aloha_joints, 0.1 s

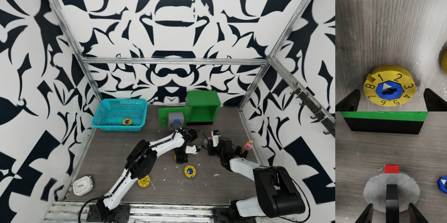R joints 8 88 31 15 -1 0, 365 -254 57, 72 10 -68, 14 -99 0, 50. L joints -51 139 116 -67 0 32, 300 -51 24, -1 -1 -100, -99 -14 1, 89. Camera -60 27 873, 65 0 -76, 2 -100 1
[-0.884, 2.430, 2.033, -1.170, 0.007, 0.566, 0.95, 0.132, 1.531, 0.533, 0.254, -0.011, -0.004, 0.53]

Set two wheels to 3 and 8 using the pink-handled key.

[-0.887, 2.258, 1.875, -1.092, 0.040, 0.528, 0.88, 0.120, 1.326, 0.506, 0.058, -0.017, -0.006, 0.53]
